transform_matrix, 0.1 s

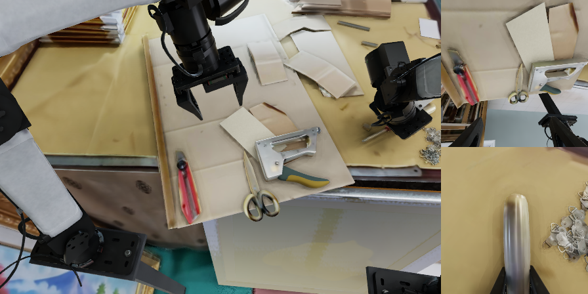R 374 -318 14, 38 -50 -78, -82 -57 -2, 23. L 250 82 168, -10 -22 -97, 39 -91 17, 74. Camera -72 1 562, 51 14 -85, 15 -99 -7
right matrix: 0.436 -0.818 0.375 0.374 -0.646 -0.575 -0.502 -0.318 0.626 -0.024 -0.779 0.014; gripper: 0.023
left matrix: 0.918 0.385 -0.099 0.250 0.357 -0.907 -0.223 0.082 -0.176 0.169 -0.970 0.168; gripper: 0.074

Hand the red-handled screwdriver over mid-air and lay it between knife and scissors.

right matrix: 0.458 -0.818 0.348 0.367 -0.647 -0.575 -0.501 -0.318 0.609 0.004 -0.793 0.014; gripper: 0.000
left matrix: 0.925 0.377 -0.055 0.261 0.356 -0.907 -0.225 0.075 -0.135 0.188 -0.973 0.174
